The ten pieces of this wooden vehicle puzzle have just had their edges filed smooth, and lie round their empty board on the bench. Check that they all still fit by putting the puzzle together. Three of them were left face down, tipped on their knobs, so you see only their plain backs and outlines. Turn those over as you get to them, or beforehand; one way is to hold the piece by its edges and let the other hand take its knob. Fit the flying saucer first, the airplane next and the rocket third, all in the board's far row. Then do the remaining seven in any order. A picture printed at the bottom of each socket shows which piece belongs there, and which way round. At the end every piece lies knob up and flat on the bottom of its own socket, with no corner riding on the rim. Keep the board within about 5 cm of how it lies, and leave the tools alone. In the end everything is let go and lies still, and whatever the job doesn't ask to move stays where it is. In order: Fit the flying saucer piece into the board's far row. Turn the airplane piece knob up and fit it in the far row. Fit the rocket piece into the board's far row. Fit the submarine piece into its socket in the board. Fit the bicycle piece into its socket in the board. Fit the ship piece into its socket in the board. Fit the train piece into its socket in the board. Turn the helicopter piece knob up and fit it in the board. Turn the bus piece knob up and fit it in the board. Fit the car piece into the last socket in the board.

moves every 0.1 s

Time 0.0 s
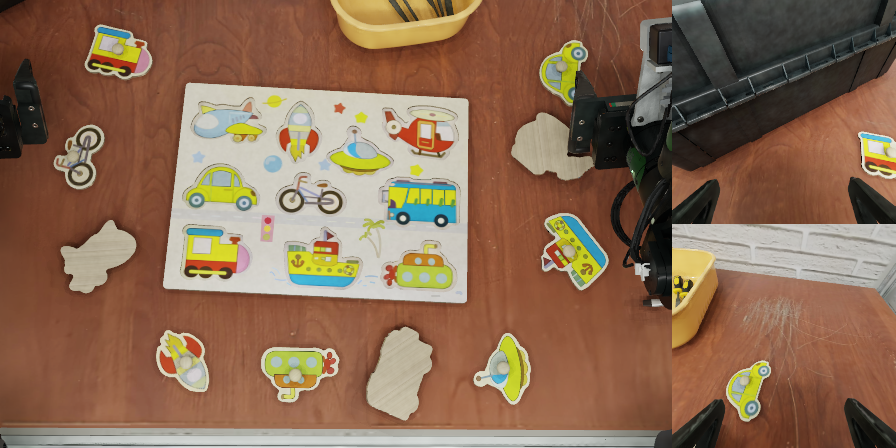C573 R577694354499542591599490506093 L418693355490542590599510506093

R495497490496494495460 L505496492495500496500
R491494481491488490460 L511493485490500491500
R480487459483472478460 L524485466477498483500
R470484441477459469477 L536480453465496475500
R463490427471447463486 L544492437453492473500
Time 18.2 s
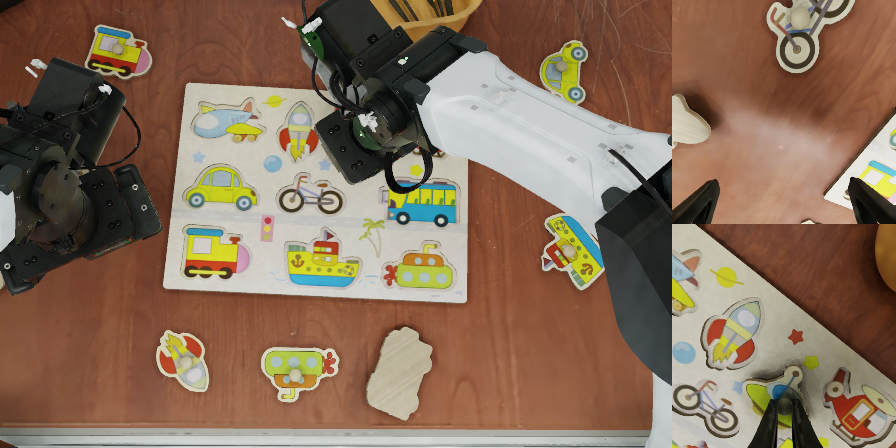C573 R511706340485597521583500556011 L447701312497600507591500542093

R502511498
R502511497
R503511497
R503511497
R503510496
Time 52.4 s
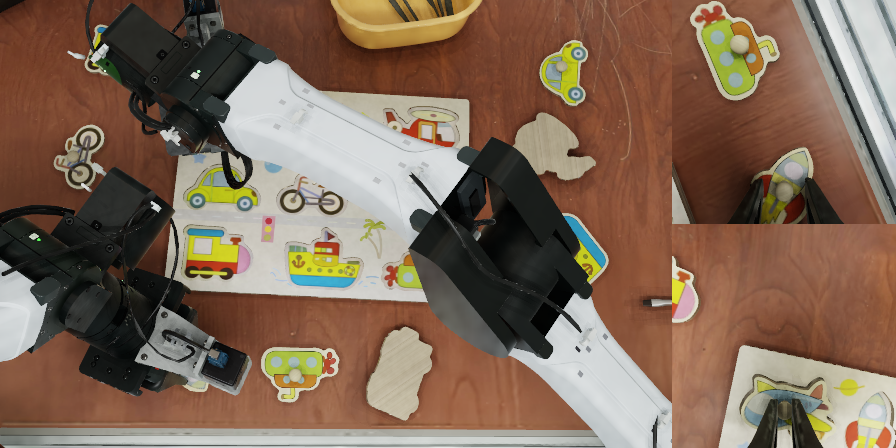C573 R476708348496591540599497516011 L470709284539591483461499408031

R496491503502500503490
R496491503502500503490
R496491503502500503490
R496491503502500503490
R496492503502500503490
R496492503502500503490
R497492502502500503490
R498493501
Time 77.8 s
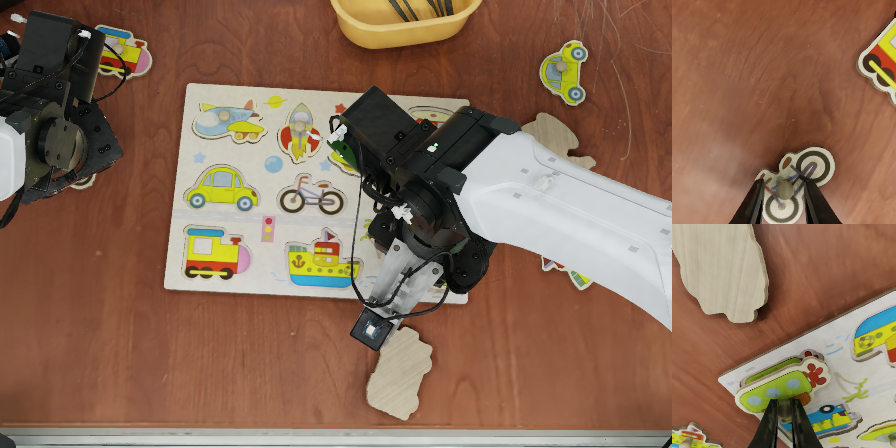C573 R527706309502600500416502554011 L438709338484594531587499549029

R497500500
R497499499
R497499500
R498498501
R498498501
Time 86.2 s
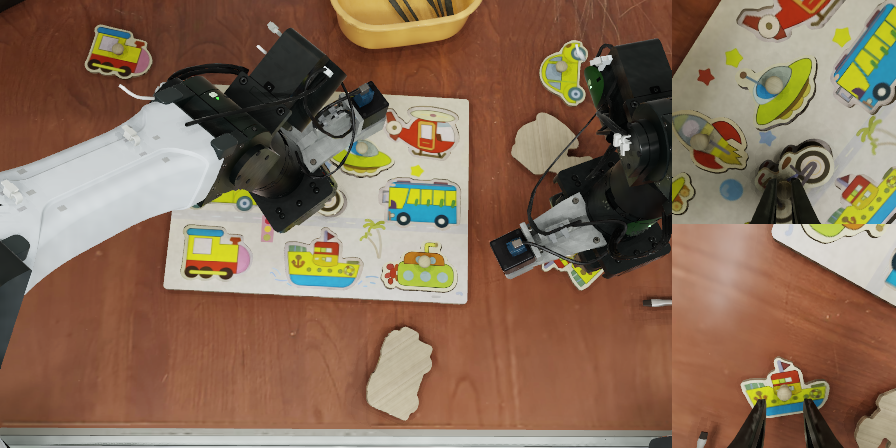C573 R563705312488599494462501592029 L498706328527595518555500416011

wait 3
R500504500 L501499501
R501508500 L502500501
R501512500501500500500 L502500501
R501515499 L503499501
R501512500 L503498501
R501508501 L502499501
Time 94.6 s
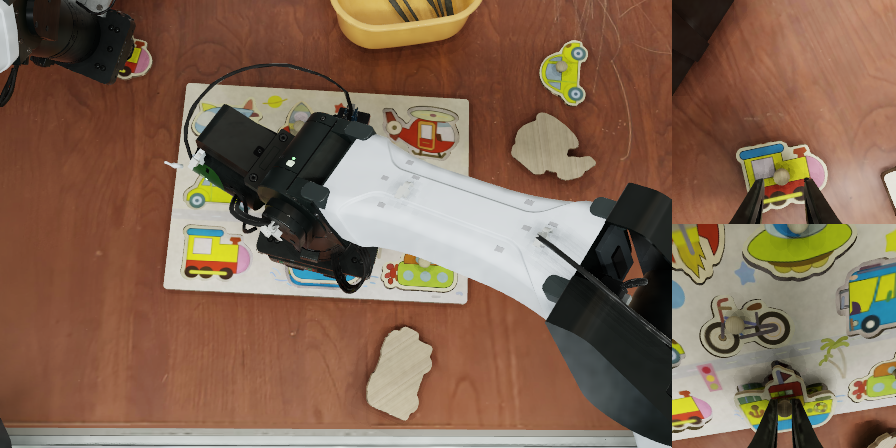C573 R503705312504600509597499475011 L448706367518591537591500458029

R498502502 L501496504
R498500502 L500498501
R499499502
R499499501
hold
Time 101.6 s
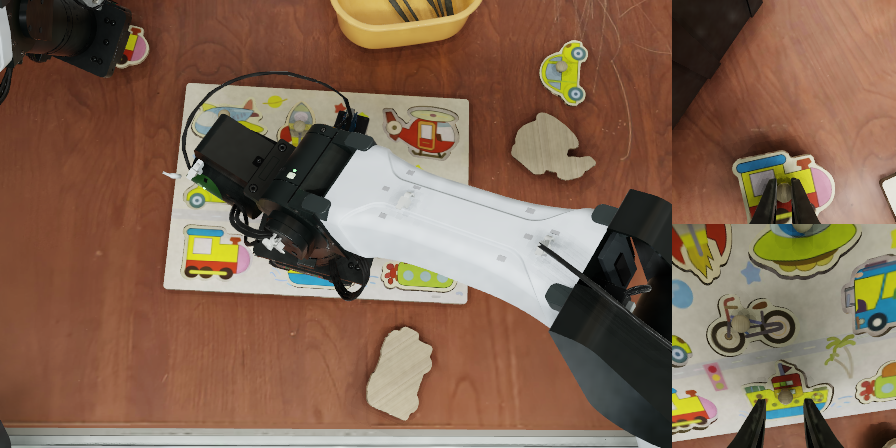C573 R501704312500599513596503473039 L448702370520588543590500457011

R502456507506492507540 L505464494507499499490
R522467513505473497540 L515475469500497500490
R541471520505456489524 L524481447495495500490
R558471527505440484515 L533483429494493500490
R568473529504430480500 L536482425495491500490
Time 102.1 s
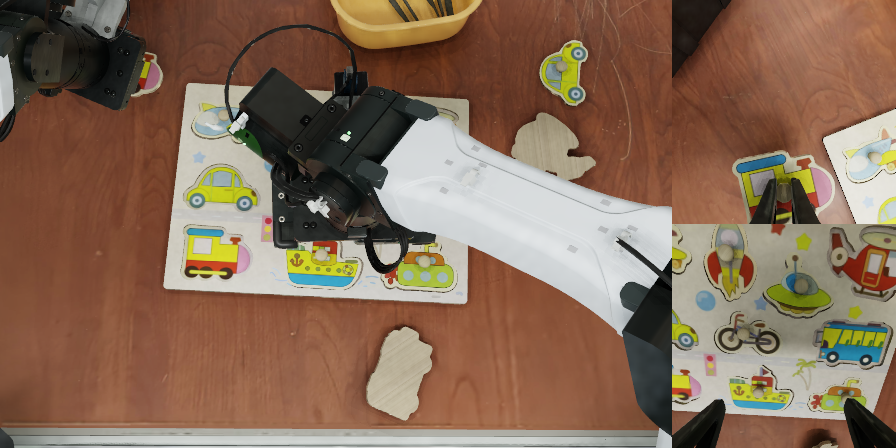C573 R511697319501599516599497511092 L455695354520589541591499459011

R570479527501423477500 L533490424496489501490
R569484526498419476500 L529498425497487502490
R570490525494416475500 L527507426498486502490
R572493526492413475500 L525511429500485502490
R574496528488411475500 L519514446502485502490
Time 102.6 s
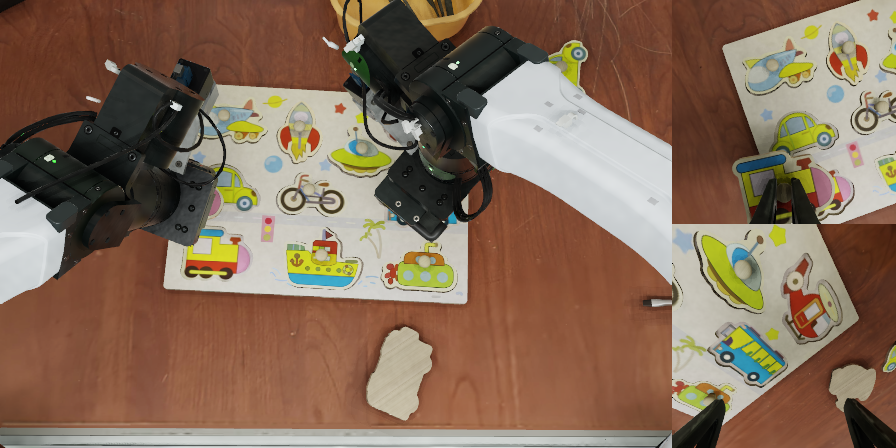C573 R535697329514598516558479579092 L471698322516592537593499463011

R576499529485408475500 L515517462503486501490
R574503530482409477500 L508516481504487500490
R572508530480410478500 L506514493505489499490
R557511522482425482500 L505509501506492499490
R542514515485441486500 L505507503505494499490
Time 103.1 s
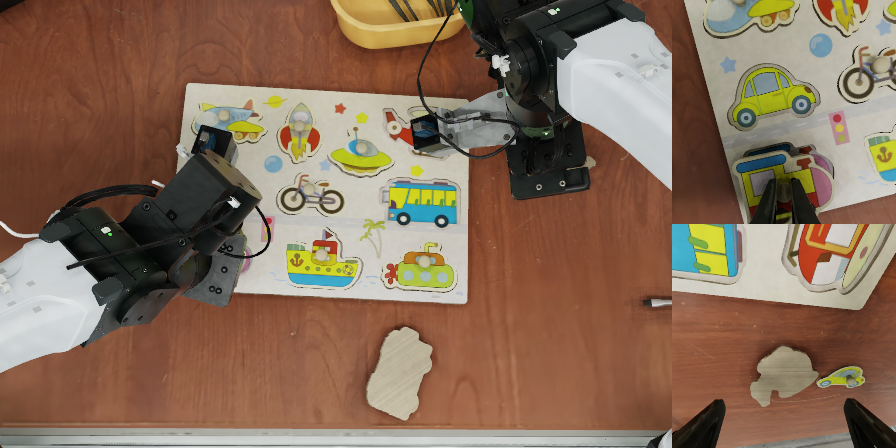C573 R557700339523596514482490598092 L475705313511592537596500471011

R525512506488458491500 L503502503505496499490
R509504501493474496500 L502499503504497499490
R501497500497485499500 L501498502504498500490
R500495498499491501500 L500498502504498500490
R501495497499495501500 L500498501503499501490
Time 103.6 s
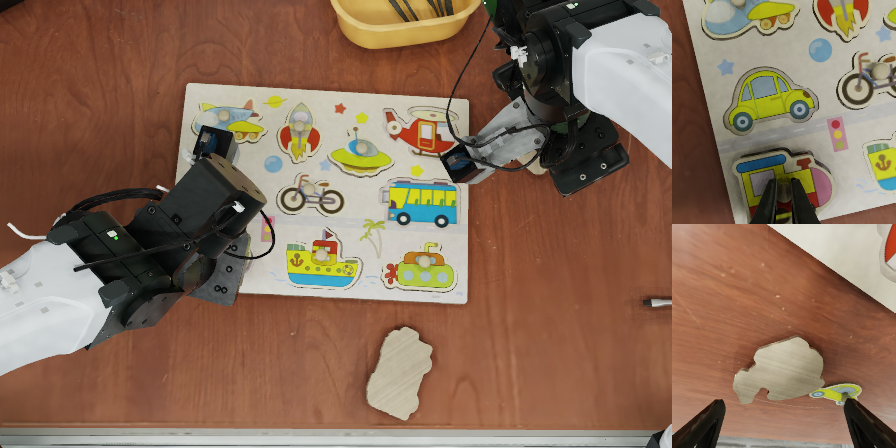C573 R561703341525596514456499590092 L475706313511591539596500473011

R501496496499496501500 L499499501503499501490
R500495496
R500495496
R499494498 L500498501
R500494499 L500498501
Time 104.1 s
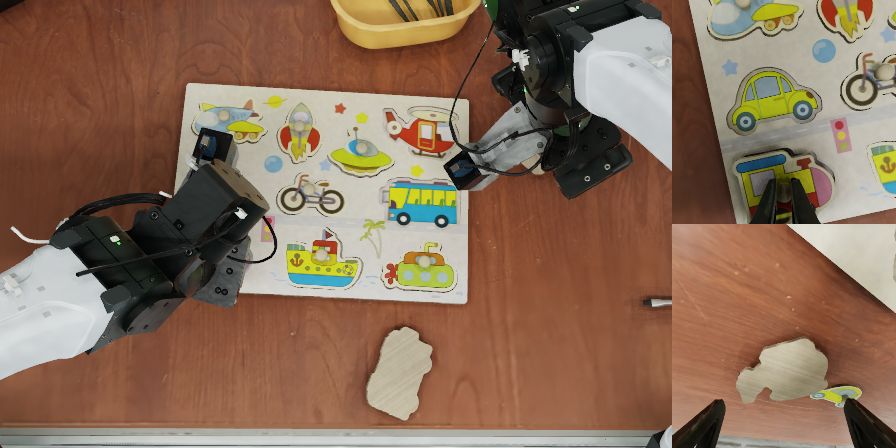C573 R561703340525596513453500588092 L475706313510591541597501474011

R500496499 L501498500
R500498498 L501498500
hold
hold
hold
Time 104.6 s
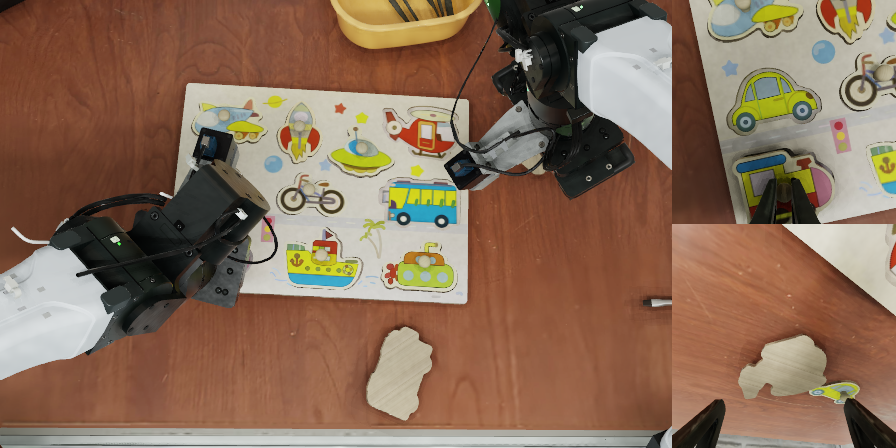C573 R561702340525596514453499588092 L475706314510591541597501474011

hold
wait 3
R501507501500502500500 L500501499
R501513501499502499500 L501502499
R500519502499503499500 L501503498
R500524504498503499500 L501504498
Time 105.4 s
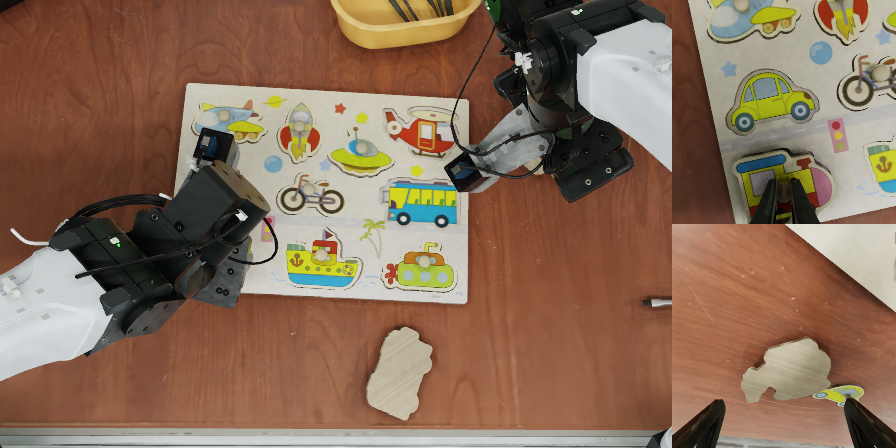C573 R561703340525596513454500589092 L475705313510591541597501474011

R500523504498502499500 L501504498
R500519503 L500503499
R500513503 L500503500
R500510503 L500503500
R500510502 L500503500
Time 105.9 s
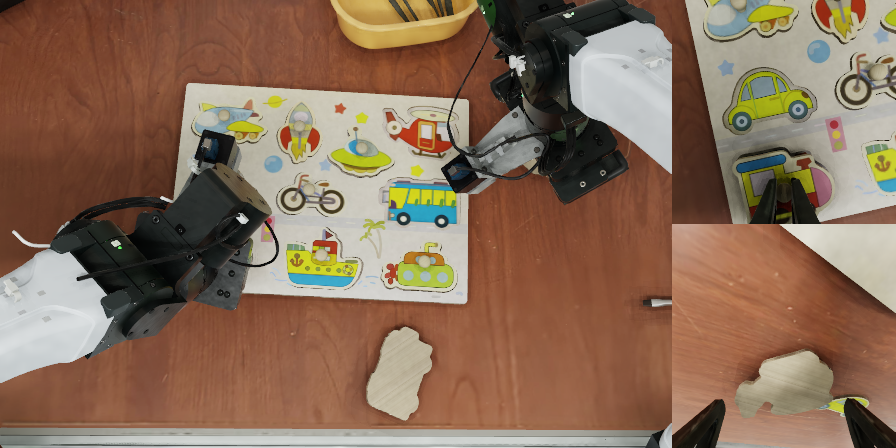C573 R561706340525596512455500589092 L476706313511590541597501474011

R500510502 L499503499
R500509502 L499503499
R500506501 L499503499
R500502501
hold
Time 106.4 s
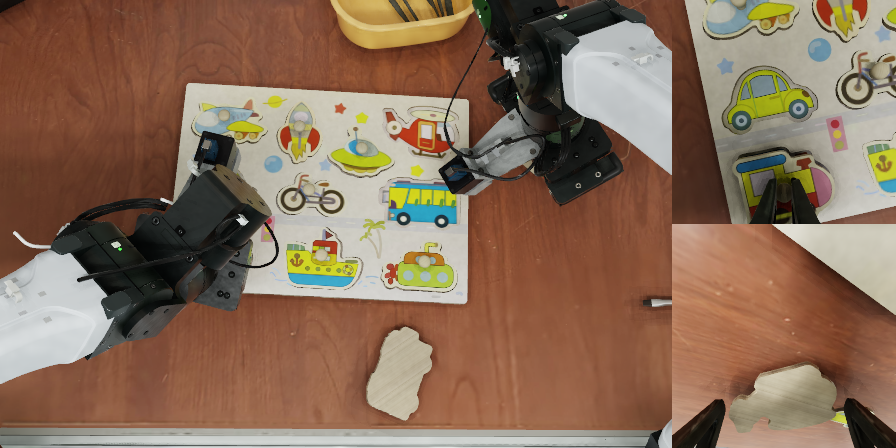C573 R561708340526596511455502589092 L476706313510590541597501474011

hold
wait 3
L500501500
L500502500500501499490
L500503500
L500504500
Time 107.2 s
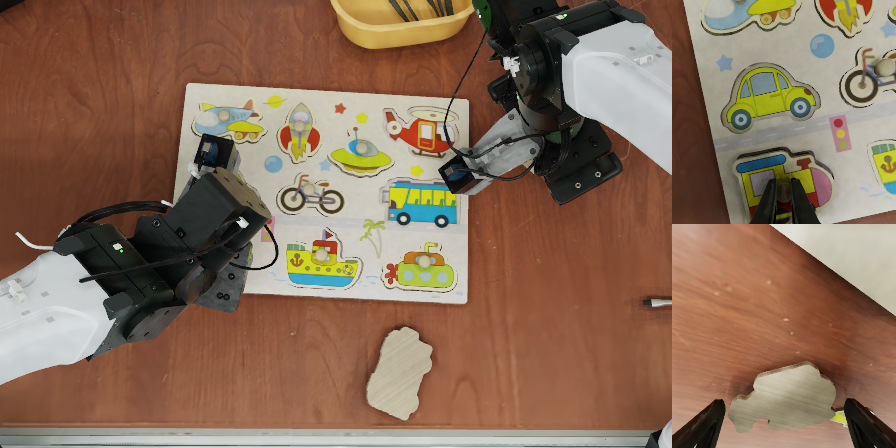C573 R561708340526596511455502589092 L475707313510591541597501474011

L501504501
L501504501
L501503501
L500502500
hold
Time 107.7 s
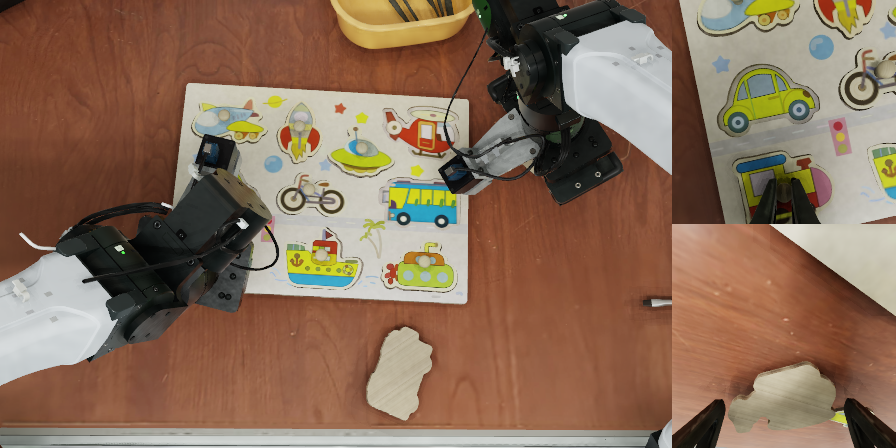C573 R561708340526596511455502589092 L476708313511590542597500474011

L500502499
L499502499
L500502498
L500502498
L500502498
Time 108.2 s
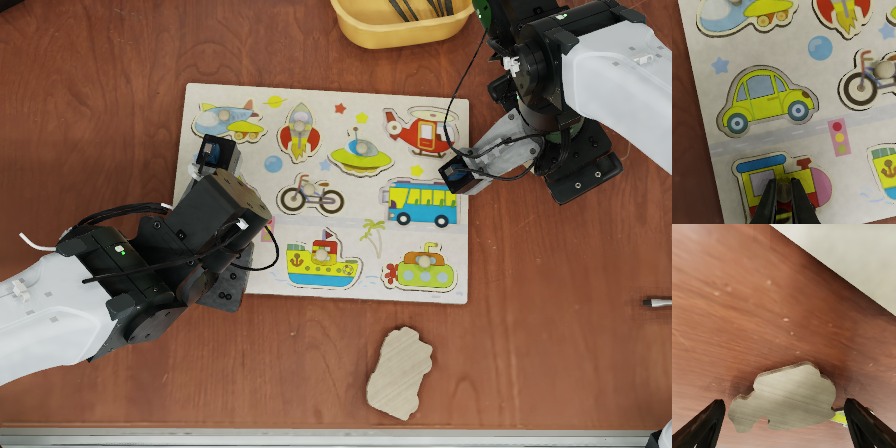C573 R561708340526596511455502589092 L476708313511590542597500474011

L500502498
L499502498
L499502498
L499501498
L499501499
R501500499500500500460 L499501499499500501520
R501500498500500500460 L499501498499500501520
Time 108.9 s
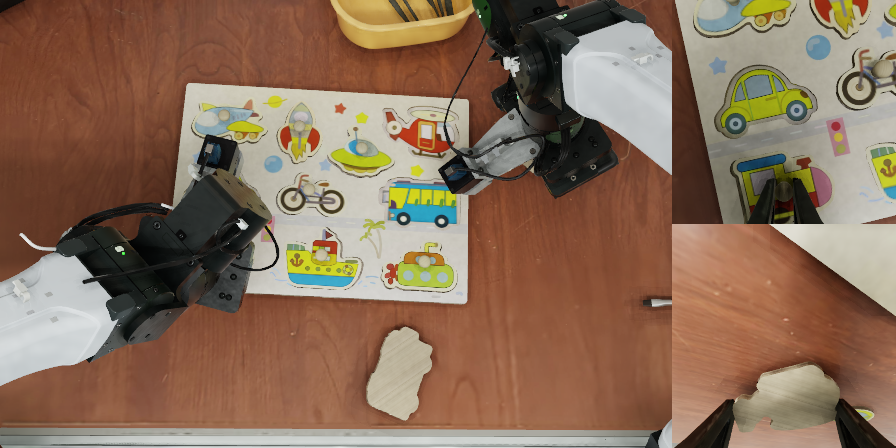C573 R561708340526596511455502589076 L476708313512590542596500473021

R501500498500500500460 L499501499499500501516
R501500498500500500460 L497500500
R501500498500500500460 L498500500
L498500500
R500487502504500501490 L501486503504499497500
R499475505508500503490 L504473506508499493500
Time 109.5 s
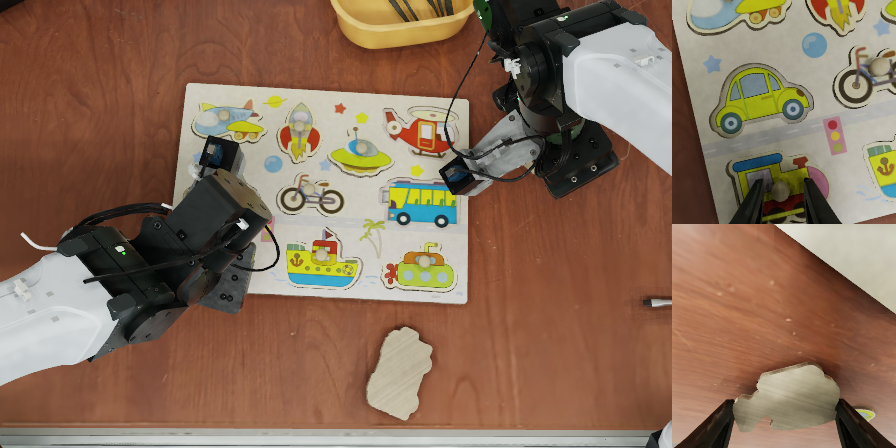C573 R561708340525596512455501589076 L476708312512590541596499472029

R497463508511500504490 L506460508511499489500
R496454511514500506490 L510451511514499486500
R494461509513502507490 L511459512510498486500
R493471506510504509490 L510469511506497487500
R484475505514513522490 L519468518498494473500
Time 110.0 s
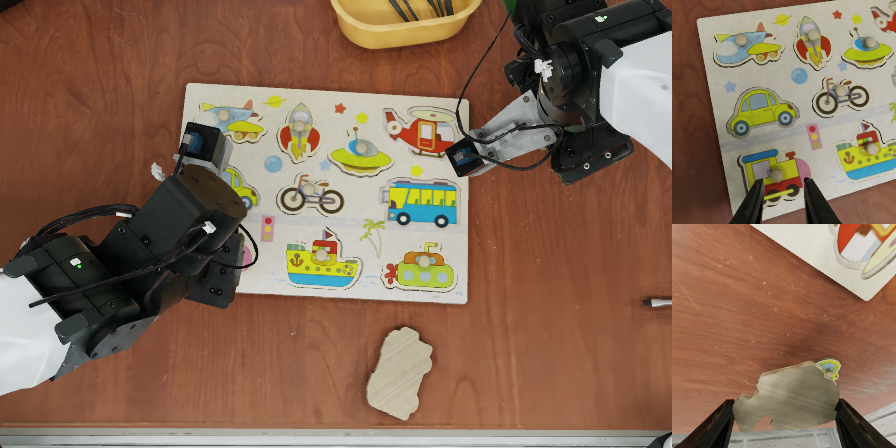C573 R560696341519595524458485590076 L477698314522586547596490473029

R475474504518521536490 L529458526493490458500
R464468506523527551490 L543446536488489442500
R454461512526529561490 L555437540486492431500
R445459518525526569490 L564434543483499427500
R440456520523522574490 L567434542480505425500
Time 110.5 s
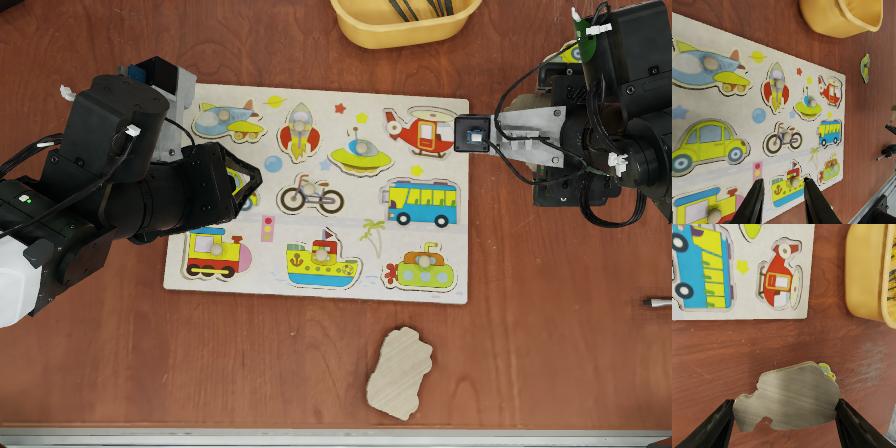C573 R552691337477587544508457590076 L486691326562570536574433502029

R436451522519513578490 L571430544479515428500
R434443523518506581490 L571424544481523429500
R431435522515494581490 L566426537488525442500
R430429519513484580490 L558431524495524455500
R438433514512478569490 L543439509503519470500
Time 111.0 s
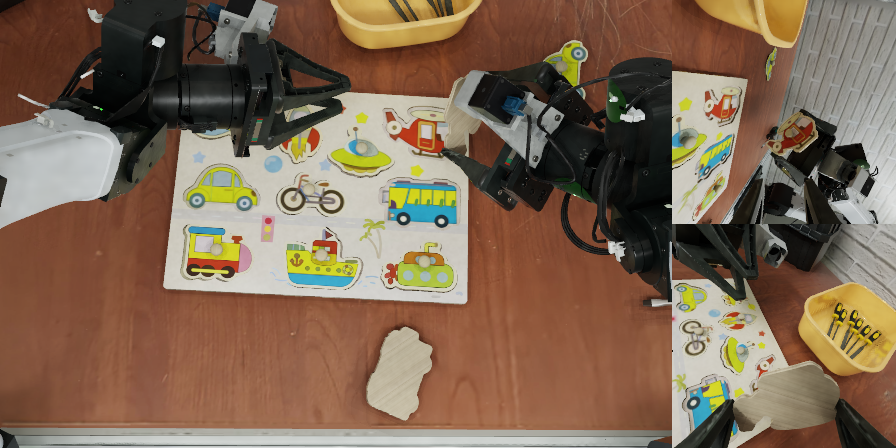C573 R534687340429545554549476584076 L508682343597523511520405525029

R446437507511475560490 L531449500507513481500
R460442501512478546490 L520461494508509488500
R472447497513482533490 L512471496507506492500
R482453493513487522490 L507476499507504493500
R489459494513492513490 L506479500507503494500
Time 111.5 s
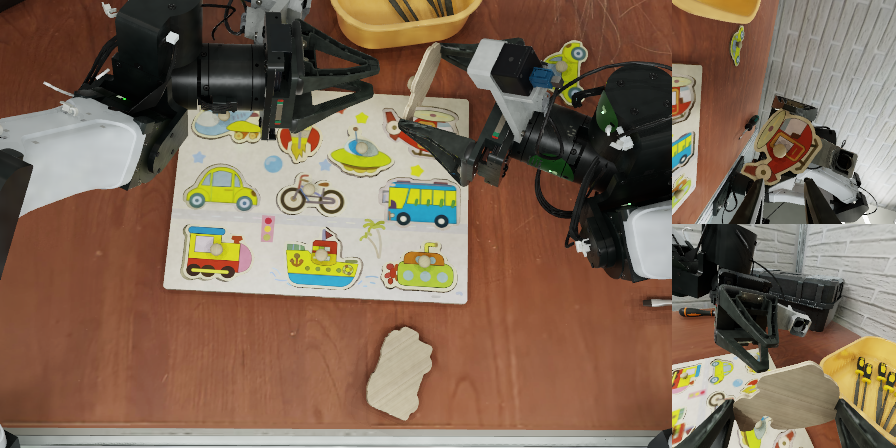C573 R523678343411510544543493590076 L513675343599513505512404524029

R493470496511495508490 L506480500508503495500
R495480497508496505490 L506481500508503495500
R496485498507497503490 L505483500507503496500
R497489499506498502490 L504488499505502497500
R498492501505499501490 L502494499503501498500
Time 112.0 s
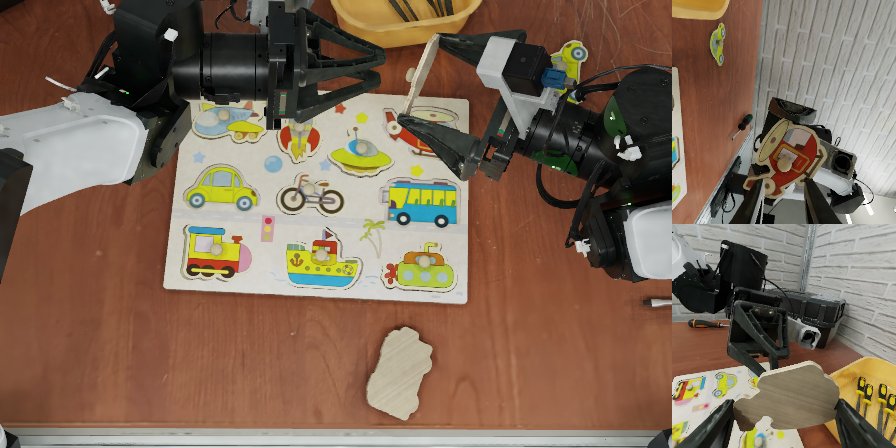C573 R523673342409503541541490591076 L515671343600509503509402518029

R498495502503500501490 L501498499
R499498502
R499499502
R499499502 L499502500
R499499502 L500502500
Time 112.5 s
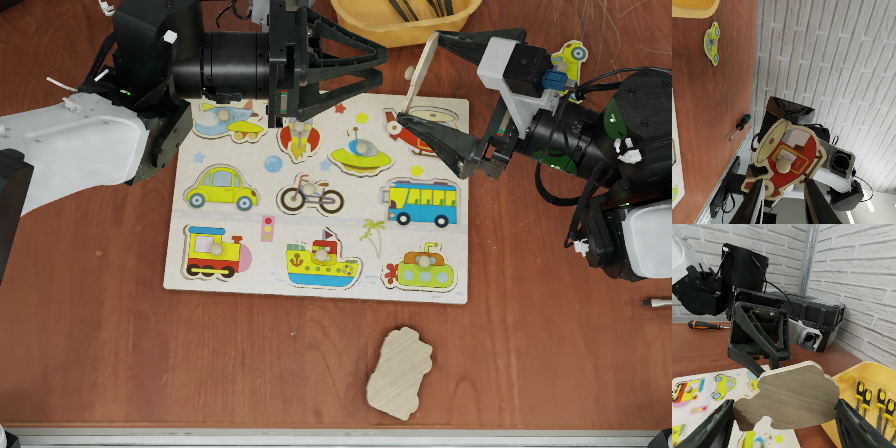C573 R522672342409501541540488591076 L515670343600508503507402516029

L500502500
L500502500
L500502500
L499502500
L499502500
L506501498
L512499497498500499500
L514499498
L513499501
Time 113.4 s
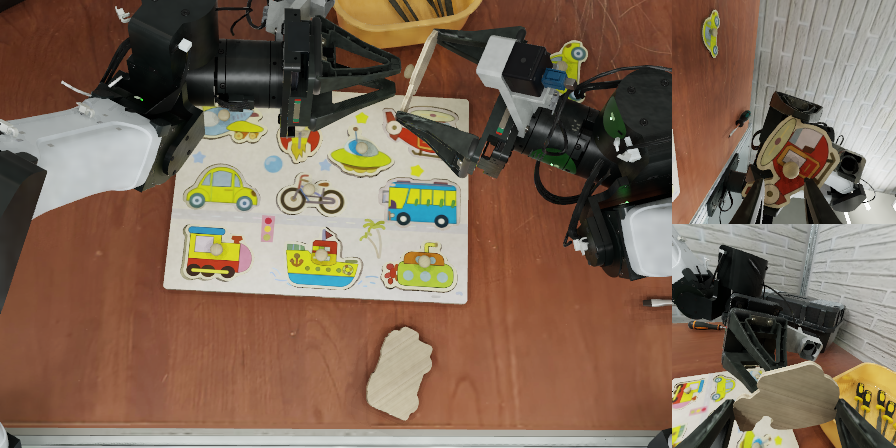C573 R522671342409501540540488591076 L518671341600508500508402519029

L510496505
L509494507503498498500
L507493507503498498500
L504494506503498499500
L502494505502498499500
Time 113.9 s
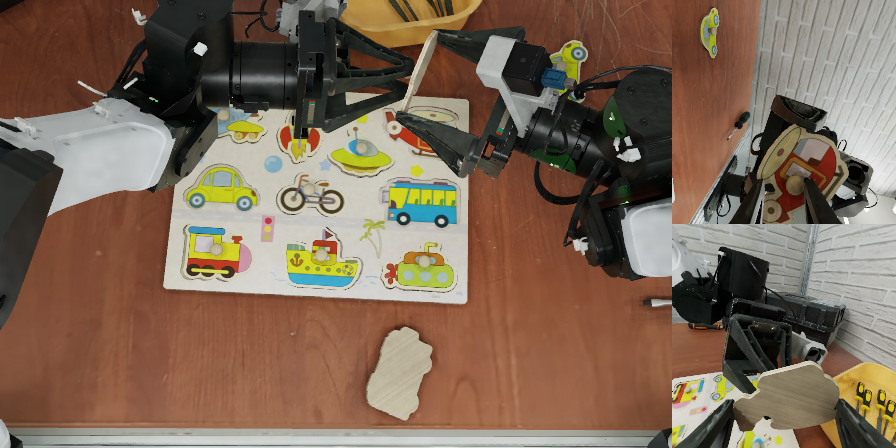C573 R522672342409501540540488591076 L521672341600508501508402520029

L501493505502498499500
L501493504502499499500
L501493504503499499500
L501494503
L501496502
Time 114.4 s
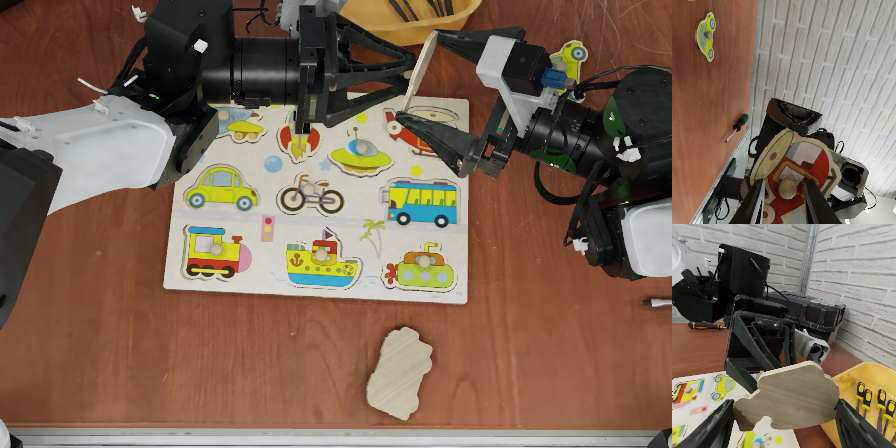C573 R522672342409501541540488591076 L521671342600508502507402519029

L500497501
L500498501
hold
hold
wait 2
L500499500500500500470
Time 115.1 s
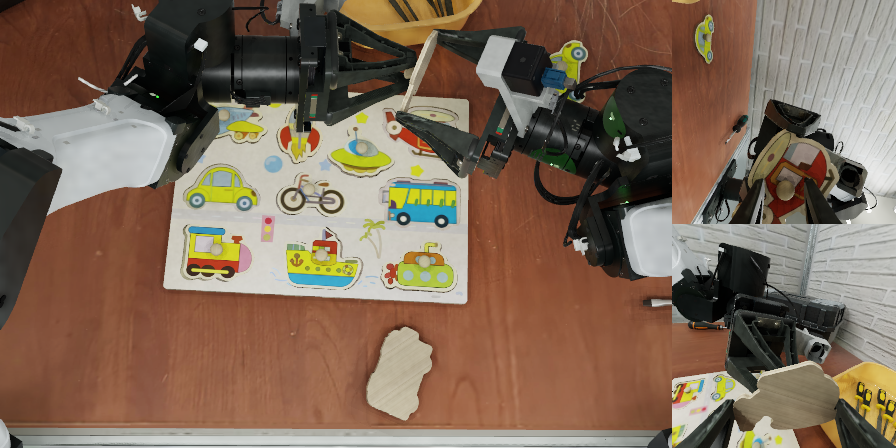C573 R522672342409501541540489591076 L521670342600507502507402518020

L500499500500500500470
L500499500500500500489
L500499500500500500490
L500499500500500500490
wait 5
R500499500500500500518
R500499500500500500518
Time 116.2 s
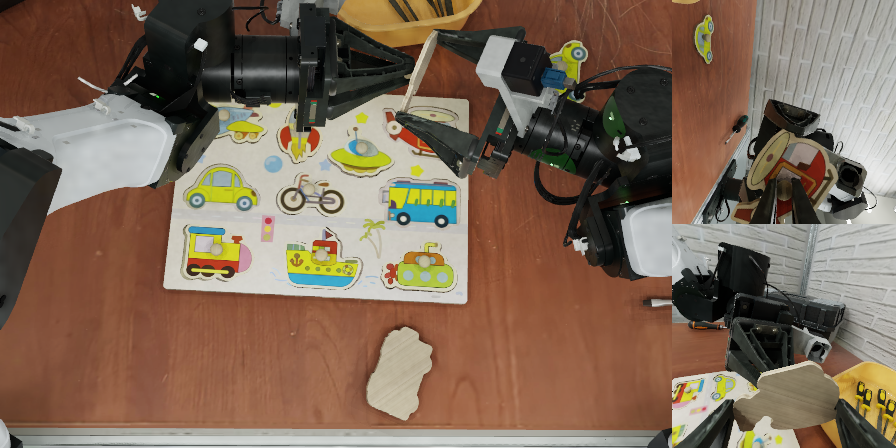C573 R522672342409501541540489591084 L521670342600507502507402518011

R500499500500500500517
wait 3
R503500498
R506499497
R515499493
R522500488
R519502480493500498500
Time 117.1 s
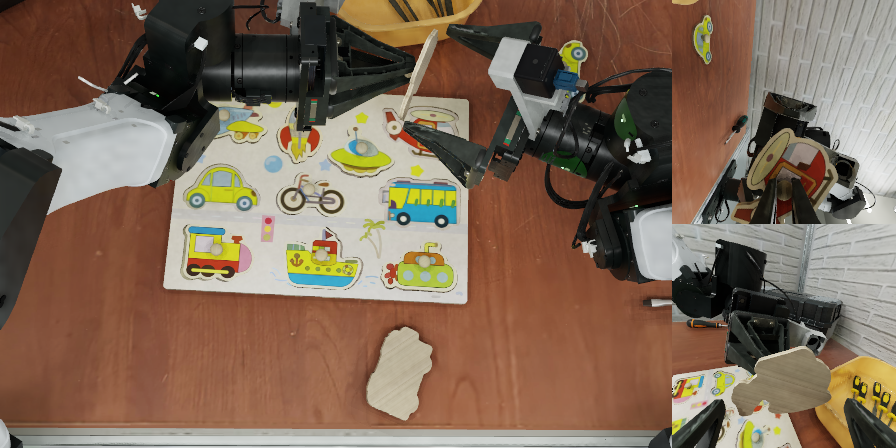C573 R526673341409502542542490590092 L521670342600507502507402518011

R508502472486499496500
R496508453470498487500 L501506501507497505490
R492521438455499479500 L502512503515495510490
R491540426446500465500 L504523507530494524490
R493558421439501453500 L506531510543495536490
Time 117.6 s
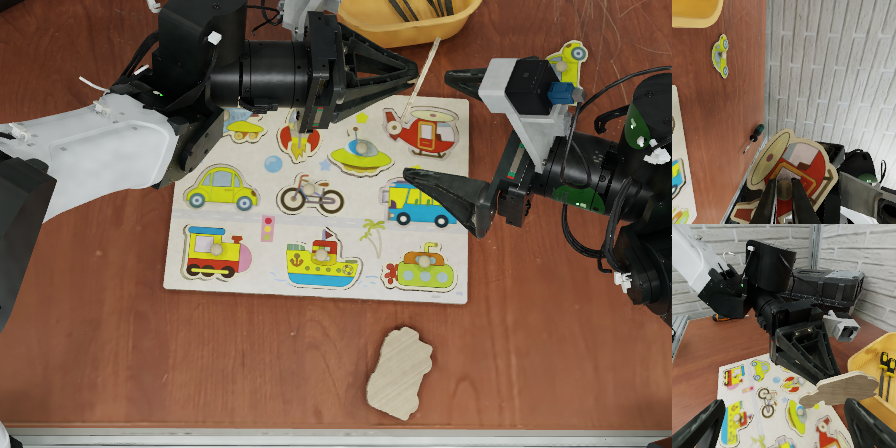C573 R524667328410520538539505592092 L522674343599515507515401508011

R497571412440501438500 L505537513551502546490
R501574400445498426500 L502544513553509554490
R509574393457494415500 L496552511549519560490
R519575394467490409500 L491559509545526564490
R532575409480489412500 L488568506537534566490
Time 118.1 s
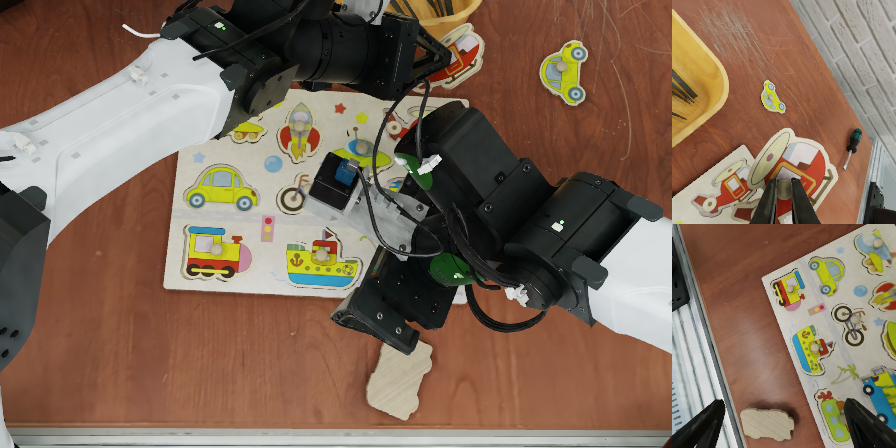C573 R510684301443582504539522589092 L529677349580555522557439445011

R544567431492490421500 L483576501530538567490
R548543464500496446500 L482574492520534557490
R537522487503500467500 L482566486512528545490
R526506499503503483500 L484555483505517530490
R517501501502503491500 L490544487502509518490
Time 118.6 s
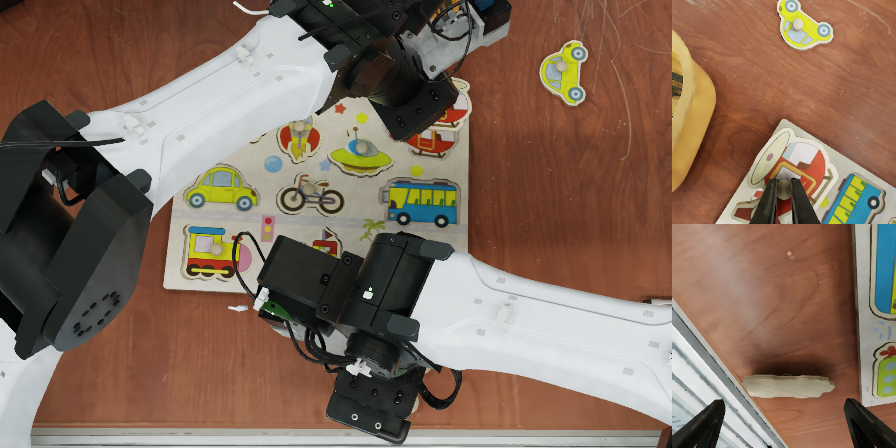C573 R517702283505600496535502594092 L529697348544587520549495413011

R512501500500503494500 L494533492500504510490
R510501498499502495500 L496529493499501507490
R510501497498502495500 L496526495498500505490
R510501497498502495500 L496524496497500504490
R508501497498501496500 L496523497497500504490
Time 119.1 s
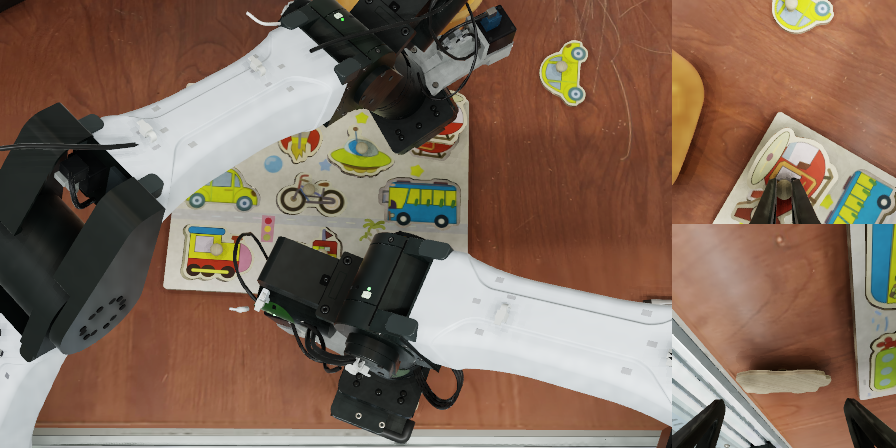C573 R519702283509600497537499593092 L529700347540589521546501411011

R505501499499501497500 L497522497497500503490
R503501499 L496521497497499503490
L496520497497499503490
L496518497497499503490
L497512498498499502490
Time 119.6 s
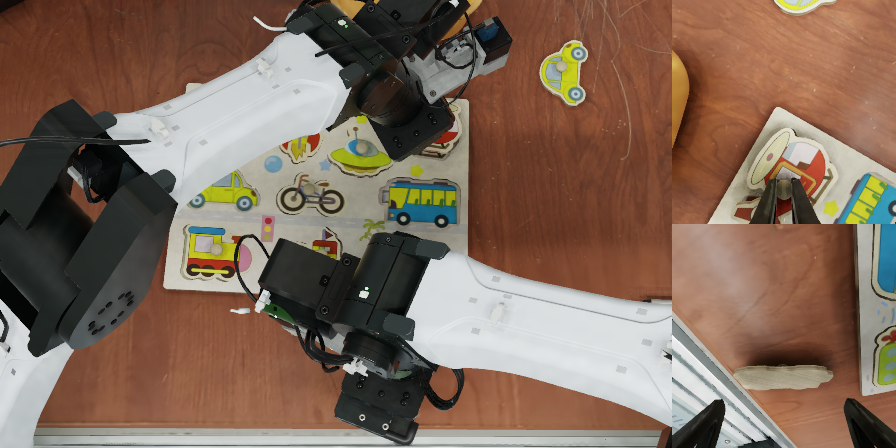C573 R520702283511599496537499593092 L528705346538591519545500411011

L499505499
hold
L501498501
L500498500
hold
hold
